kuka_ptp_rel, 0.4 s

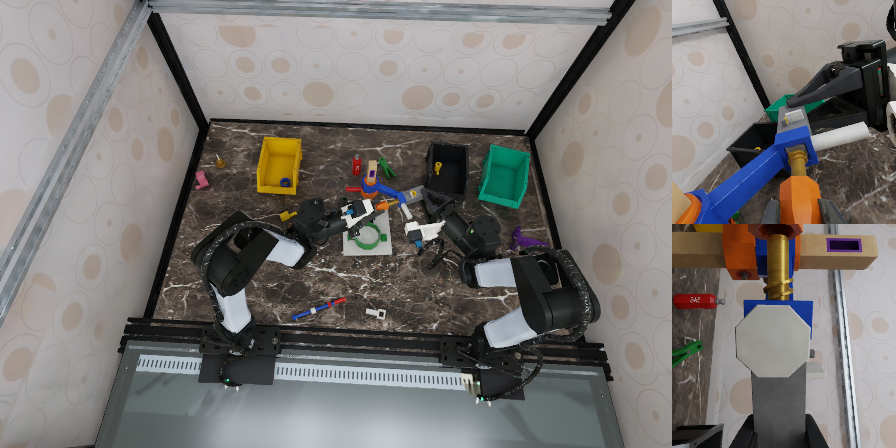R joints 14 89 19 72 -26 -91, 353 -147 189, 78 63 3, -3 0 100, 24. L joints -38 102 35 68 29 20, 310 -29 189, 42 -91 1, -85 -39 -34, 23. Camera -156 48 978, 46 3 -89, 5 -100 0

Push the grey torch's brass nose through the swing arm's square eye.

R: GRIP(0.0)
L: PTP_REL {A1 -0.14, A2 0.68, A3 0.92, A4 -0.28, A5 -0.14, A6 0.00}
L: GRIP(18.4)
